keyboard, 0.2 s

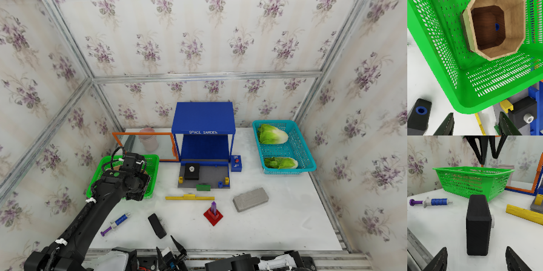R -175 805 130, -59 1 81, 81 -2 59, 61. L -281 709 325, -5 94 33, 29 -30 91, 49. Camera 860, -2 75 66, 100 3 0

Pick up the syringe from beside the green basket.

R> x1 L> a19 f4 s9 k1 q8 l2
